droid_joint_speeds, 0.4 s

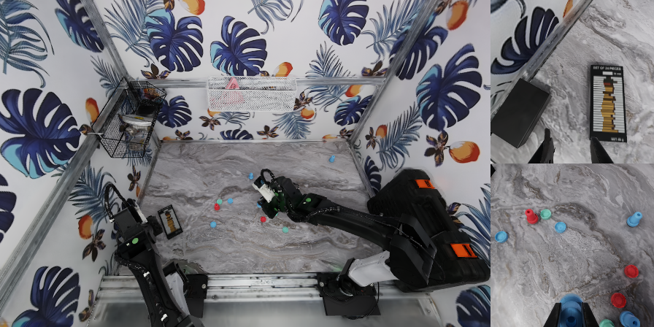R joints 48 84 55 -16 0 -1, 272 -4 157, 47 53 -71, 75 -67 0, 16. L joints 36 38 35 -48 2 2, 175 426 157, 53 36 -77, 56 -83 0, 33. Camera -117 61 884, 63 0 -78, -1 -100 -1

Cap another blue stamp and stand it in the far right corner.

[-0.79, 0.02, -0.07, 0.06, -0.12, -0.13, 1.00, 0.00, 0.00, 0.00, 0.00, 0.00, 0.00, 0.64]
